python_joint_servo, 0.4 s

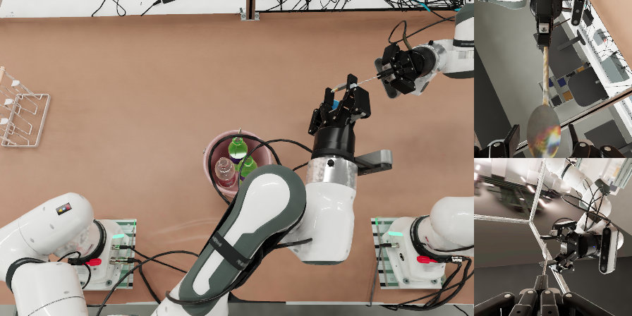R joints -16 7 13 -133 78 52 25, 344 -285 459, -46 80 38, -88 -37 -29, 3. L joints 33 -75 -80 -104 6 151 39, 280 -160 512, 97 -23 -3, 8 46 -89, 59. Camera -47 49 1027, 32 1 -95, -1 -100 -2
right.servo_j([-0.285, 0.127, 0.223, -2.313, 1.356, 0.913, 0.429])
right.gripper.move(0.003)
left.servo_j([0.578, -1.303, -1.402, -1.818, 0.104, 2.631, 0.673])
left.gripper.move(0.059)

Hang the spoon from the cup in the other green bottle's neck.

right.gripper.move(0.000)
left.servo_j([0.582, -1.311, -1.406, -1.820, 0.103, 2.653, 0.655])
